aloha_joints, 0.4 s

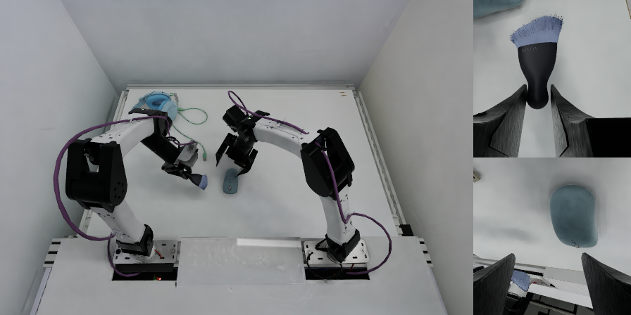R joints 40 122 95 -50 -15 67, 282 44 79, -2 33 -94, -41 -86 -30, 76. L joints -8 101 70 -77 42 110, 243 182 108, -32 -64 -70, -92 39 7, 25. Camera -110 13 856, 49 0 -87, 0 -100 0
[-0.143, 1.769, 1.226, -1.335, 0.738, 1.928, 0.27, 0.691, 2.129, 1.653, -0.869, -0.265, 1.175, 0.83]

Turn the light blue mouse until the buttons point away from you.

[-0.014, 1.522, 1.008, -1.153, 0.771, 1.630, 0.00, 0.772, 2.384, 2.101, -1.345, -0.100, 0.963, 0.95]
